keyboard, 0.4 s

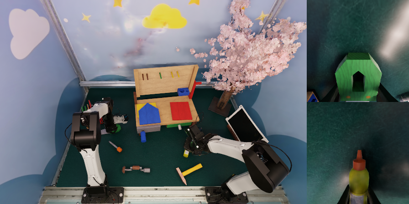R 219 876 367, -14 95 29, 90 25 -37, 26. L -258 883 495, 0 100 0, 36 0 -93, 52. Camera 897, 1 77 63, 100 -1 0

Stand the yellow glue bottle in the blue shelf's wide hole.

R> d1 r60 w11 i8 q1 l2 x26 L> d4 r45 s2 i4 q3 l3 x42
